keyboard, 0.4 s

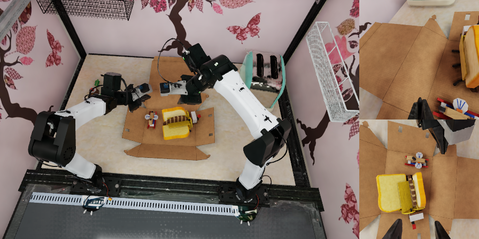R 13 648 464, -46 87 17, -13 -26 96, 37. L -130 775 559, 74 52 43, 31 30 -90, 5. Camera 915, 2 87 50, 100 -2 0

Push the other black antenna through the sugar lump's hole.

L> d18 r5 s19 i13 e10 l1 x5
